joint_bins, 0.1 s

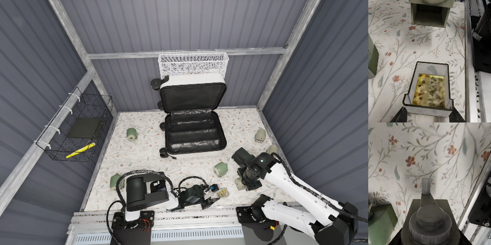R joints 34 58 47 -79 8 110, 124 -250 112, 9 -10 -99, -97 -24 -7, 49. L joints -78 109 29 54 0 -3, 93 -110 29, 20 -88 -44, -97 -24 4, 46. Camera -124 49 873, 65 -1 -76, -4 -100 -2

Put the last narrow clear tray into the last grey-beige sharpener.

128 128 128 128 128 128 103 128 128 128 128 128 128 97
